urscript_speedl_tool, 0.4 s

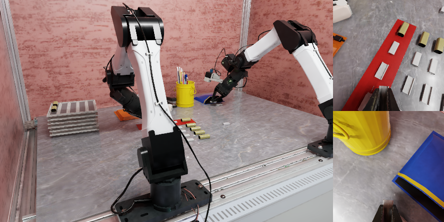R 234 324 1130, -56 80 23, 43 3 90, 13. L -56 315 851, 56 67 49, 68 -4 -73, 13. Camera 360, 0 32 95, 100 0 0

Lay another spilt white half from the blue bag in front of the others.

speedl(in_tool([0.000, -0.001, 0.000, 0.00, -0.01, 0.00]), a=5) # right
rq_move(237) # right
speedl(in_tool([-0.020, 0.118, -0.012, -0.17, 0.01, 0.14]), a=5) # left
rq_move(236) # left
